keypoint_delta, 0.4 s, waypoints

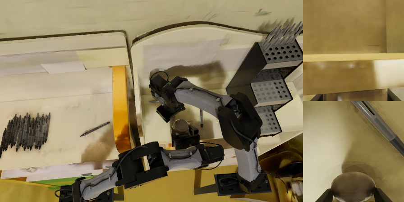R 74 854 347, 1 100 1, 77 -1 64, 56. L 120 855 283, -22 46 86, -97 -1 -24, 69. Camera 876, -1 90 44, 100 1 0

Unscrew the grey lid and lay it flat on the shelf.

R498521504503498498494500490 L500500500540500510460499490
